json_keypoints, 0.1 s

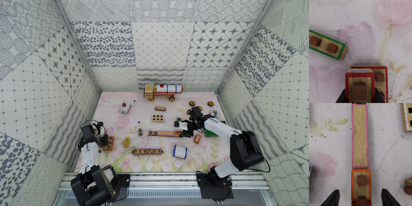R 286 -132 78, 11 52 -85, 99 -9 8, 55. L 237 396 73, 50 3 -86, 6 -100 0, 31. Camera -112 59 894, 63 -1 -78, -1 -100 0
{"right": {"points": [273.3, -194.0, 179.5, 249.0, -128.6, 74.8, 323.9, -135.1, 80.5]}, "left": {"points": [176.5, 392.8, 176.2, 238.4, 370.3, 72.7, 235.4, 421.4, 72.5]}}

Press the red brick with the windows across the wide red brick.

{"right": {"points": [273.2, -193.9, 179.5, 248.8, -128.5, 74.9, 323.7, -134.9, 80.6]}, "left": {"points": [177.4, 393.8, 172.7, 236.7, 386.4, 68.2, 235.5, 406.3, 68.0]}}
